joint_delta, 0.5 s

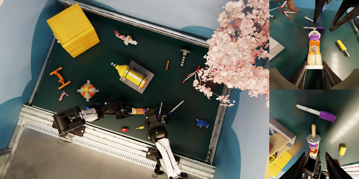R joints 37 69 41 -37 -2 109, 212 -136 77, 31 29 -91, -88 -26 -38, 51. L joints -50 105 28 45 21 12, 211 -36 23, 24 -83 -50, -96 -28 0, 44. Camera 173 -67 1404, 12 4 -99, 30 -95 0

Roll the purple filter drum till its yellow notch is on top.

R500508497511499498501 L489504505501489492456
